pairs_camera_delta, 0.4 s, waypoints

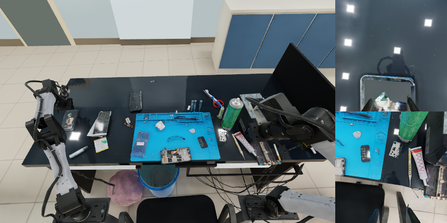R 320 81 638, -8 18 98, 99 -12 10, 27. L -613 -24 1037, -9 24 97, 99 -5 10, 33. Camera 821, -2 -64 -77

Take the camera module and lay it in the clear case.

R: position x=+45 y=-12 z=-15 rotation rx=+1.5 ry=+5.1 rz=+3.5 grip=+1 | L: position x=-2 y=+22 z=+17 rotation rx=-2.7 ry=+0.7 rz=-0.5 grip=-2
